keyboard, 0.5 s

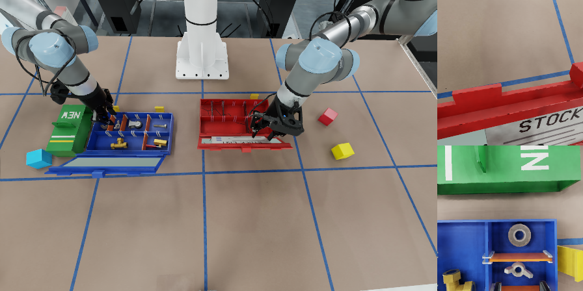R -390 631 400, 0 100 1, -1 -1 100, 45. L 180 567 300, -20 97 -16, -97 -17 17, 56. Camera 704, 4 91 42, 100 -5 0

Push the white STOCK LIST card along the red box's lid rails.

R> x1 L> a27 s1 x1
